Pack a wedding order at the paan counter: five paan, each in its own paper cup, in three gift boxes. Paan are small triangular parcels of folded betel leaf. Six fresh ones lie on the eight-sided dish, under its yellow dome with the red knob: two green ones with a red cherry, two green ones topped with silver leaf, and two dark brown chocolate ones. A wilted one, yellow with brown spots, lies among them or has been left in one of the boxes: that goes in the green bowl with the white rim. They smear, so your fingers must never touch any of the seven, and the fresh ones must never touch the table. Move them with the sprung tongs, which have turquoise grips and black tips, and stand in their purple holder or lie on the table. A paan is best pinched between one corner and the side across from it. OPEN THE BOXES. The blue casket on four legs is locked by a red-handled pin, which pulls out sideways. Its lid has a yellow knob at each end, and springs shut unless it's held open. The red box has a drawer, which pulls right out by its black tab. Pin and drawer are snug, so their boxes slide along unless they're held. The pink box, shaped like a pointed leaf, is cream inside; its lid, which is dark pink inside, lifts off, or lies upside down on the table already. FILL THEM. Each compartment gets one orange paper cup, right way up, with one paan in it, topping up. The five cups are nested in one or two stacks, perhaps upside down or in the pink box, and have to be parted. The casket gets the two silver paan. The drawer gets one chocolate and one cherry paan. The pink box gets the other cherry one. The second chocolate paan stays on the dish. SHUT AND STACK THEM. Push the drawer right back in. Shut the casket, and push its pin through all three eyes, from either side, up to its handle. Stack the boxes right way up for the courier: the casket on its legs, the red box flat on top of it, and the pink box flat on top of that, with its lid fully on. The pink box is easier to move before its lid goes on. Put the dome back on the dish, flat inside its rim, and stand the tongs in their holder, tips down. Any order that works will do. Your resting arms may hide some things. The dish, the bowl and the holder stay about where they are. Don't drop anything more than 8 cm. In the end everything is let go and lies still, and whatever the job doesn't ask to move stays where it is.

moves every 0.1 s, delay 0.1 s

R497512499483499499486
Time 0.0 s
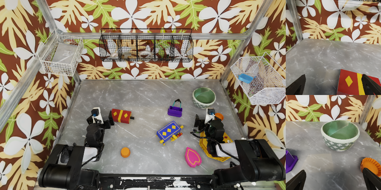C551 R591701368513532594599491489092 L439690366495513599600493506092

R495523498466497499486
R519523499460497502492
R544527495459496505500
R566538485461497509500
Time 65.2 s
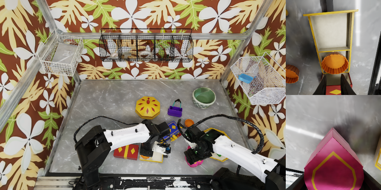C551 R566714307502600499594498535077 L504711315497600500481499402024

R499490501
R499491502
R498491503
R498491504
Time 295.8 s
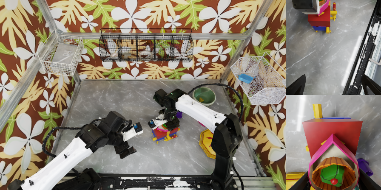C551 R532695347503600503462499592070 L486677316553583519538498407092

R502508499
R501506499
R500503500
hold
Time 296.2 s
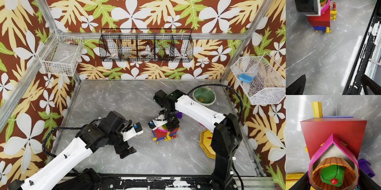C551 R533697347504600502462499592070 L486677316553583519538497407092

hold
R500501499500500500520
R500501499500500500520
R501501498500500499512
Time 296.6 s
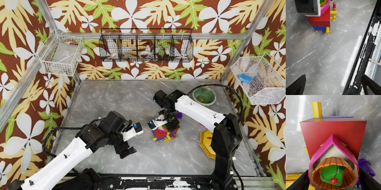C551 R532697347504600503462499593082 L486677316553583519538497407092

R502499499
R502492498
R502484498499500500500
R503478496498500499500
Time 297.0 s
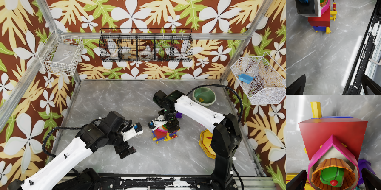C551 R533697346505600503463499593089 L486677316553583519538497407092

R502472496498500499500
R502467495
R503465494497500499500
R517464500498509500500
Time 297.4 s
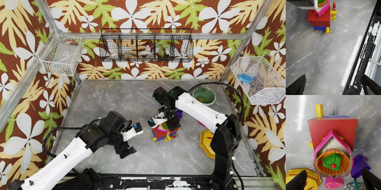C551 R532690347505600503463499593089 L486677316553583519538497407092

R530464506499518501500
R550473515499530501500
R564478524501539503500
R573489528503544505500
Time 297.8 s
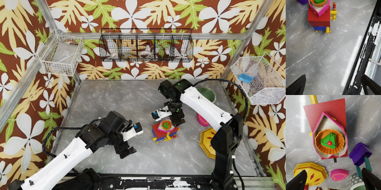C551 R541683351506600501481500598089 L486677316553583519538497407092

R575496527505546506500
R573508525505545506500
R569516528506545506500
R565525529506543505500
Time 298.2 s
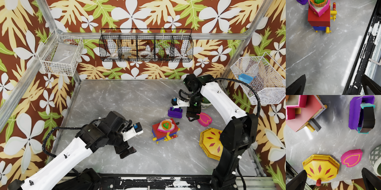C551 R568686359507600498530500595089 L486677316553583519538497407092

R564529530507542505500
R557542530506538504500
R551554528505534504500
R536550520503524504500
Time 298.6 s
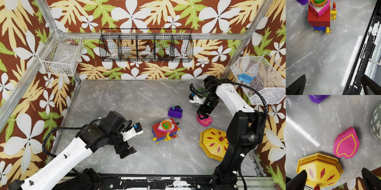C551 R590698365505600498568498573089 L486677316553583519538497407092

R524538514502517503500
R511516512504509503500
R504504510505505503500
R500499507504502503500
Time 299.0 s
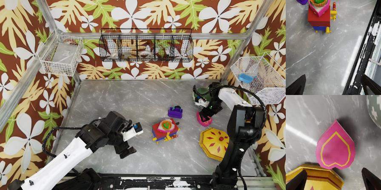C551 R598711368504600496580499560089 L486677316553583519538497407092

R499498504503501503500
R500497503502501502500
R500497502502501502500
R500497502
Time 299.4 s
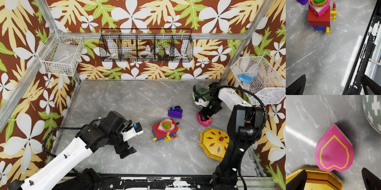C551 R598711369503600497581499559089 L486677316553583519538497407092

R501497501
R501497501
R501497500
R500497500
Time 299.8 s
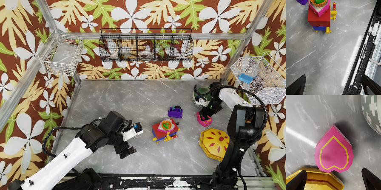C551 R598711369502600498581500558089 L486677316553583519538497407092

R500497500
R500498500
R500497500
R500497500
R500497501
R500498501
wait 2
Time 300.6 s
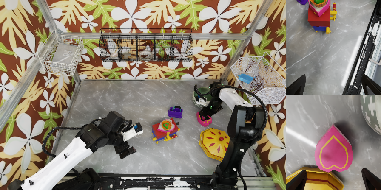C551 R598711369502600498581499558089 L486677316553583519538497407092

R501510504501500500500
R501521507503501500500
R501526506
R501528504
R500526503500500500500
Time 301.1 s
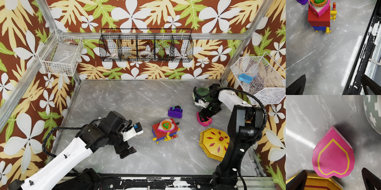C551 R598715369502600500581498558089 L486677316553583519538497407092

R500527500498500500500
R500523499497500501500
R500520499496500501500
R500516499497500501500
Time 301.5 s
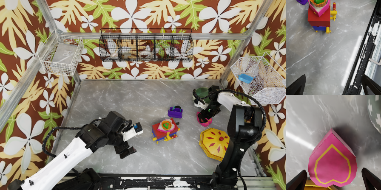C551 R598718370502600502581497558089 L486677316553583519538497407092

R500514499497500501500
R500513498497500501495
R500513497496500501495
R500511497497500500490
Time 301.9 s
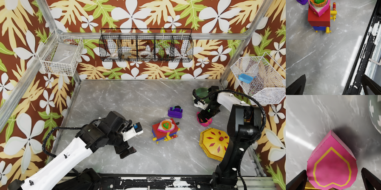C551 R598719370502600501581498558086 L486677316553583519538497407092

R500507498498500500490
R500502500499500500490
R500500500500500500490
R500500500500500500495
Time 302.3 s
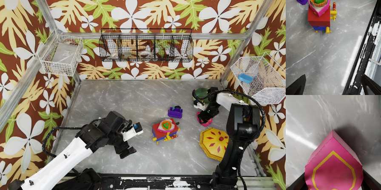C551 R598722369502600499581499558077 L486677316553583519538497407092

R500500501500500500495
R500492503501500500495
R500484505502500500505
R500483503
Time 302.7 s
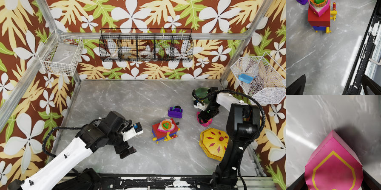C551 R598722369502600499581499558077 L486677316553583519538497407092

R500482502501500500500
R500481499
R500477498500500500500
R500470499
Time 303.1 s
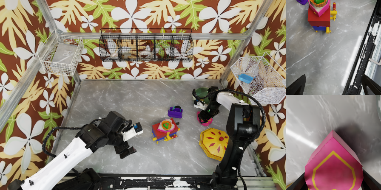C551 R598720369501600498581500558077 L486677316553583519538497407092

R500464499501499500500
R487458488500491500500
R474454474499482500500
R468446466500477500500
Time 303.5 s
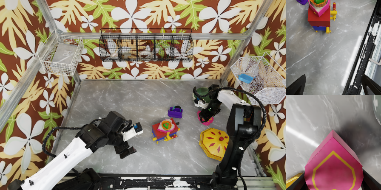C551 R597715368501600496580502560077 L486677316553583519538497407092

R464442463501473500500
R456445457500467500500
R449450451499462500500
R438456450498456500500
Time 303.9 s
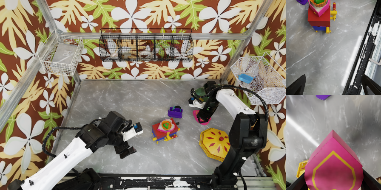C551 R585699359501600499561500579077 L486677316553583519538497407092

R434459453498454499500
R431463463498452499500
R428463474500452499500
R425471488502453500500
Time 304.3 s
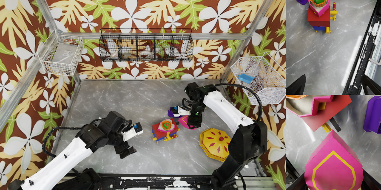C551 R560688347501600499516501599077 L486677316553583519538497407092

R424484495501453499500
R442499499500464498500
R459504501500474498500
R483500499501485498500
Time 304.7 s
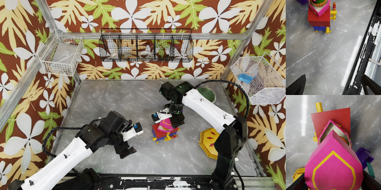C551 R535685346500600500471500596077 L486677316553583519538497407092

R495493501502492499500
R501491500502495500500
R501491500502497500500
R501491499502498500500
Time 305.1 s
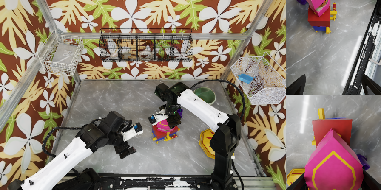C551 R532687347501600499464501593077 L486677316553583519538497407092

R501491499
R502492499
R501493499
R501495499
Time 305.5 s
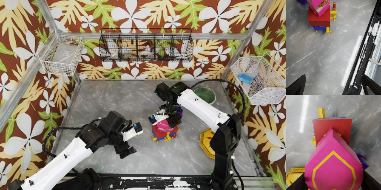C551 R532686347501600500463500593077 L486677316553583519538497407092

R500495499
R500496499
R500496499
R500496499
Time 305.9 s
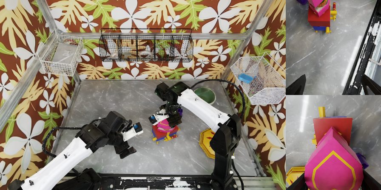C551 R533685347501600500462500593077 L486677316553583519538497407092

R499498499
hold
hold
hold
